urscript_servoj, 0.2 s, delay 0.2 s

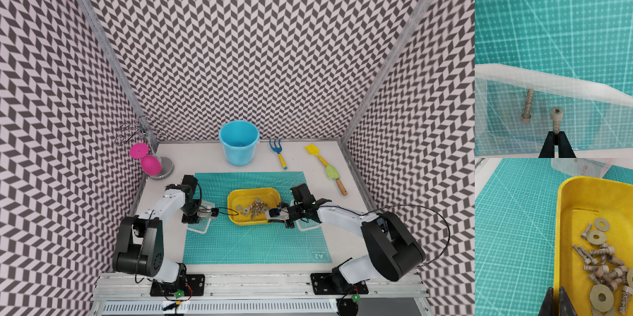R joints 25 88 39 -14 -46 -65, 225 -64 62, -2 79 -62, 98 14 15, 7. L joints -7 88 52 -52 7 87, 247 255 38, 0 -12 -99, -100 8 -1, 5. Camera -87 66 882, 63 1 -78, -1 -100 -2
servoj([0.4374, 1.5279, 0.6862, -0.2384, -0.8002, -1.1396]) # right
rq_move(236) # right
servoj([-0.1181, 1.5291, 0.9071, -0.9110, 0.1163, 1.5258]) # left
rq_move(241) # left

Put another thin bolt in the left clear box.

rq_move(248) # right
servoj([-0.1147, 1.5339, 0.9038, -0.9110, 0.1291, 1.5275]) # left
rq_move(255) # left
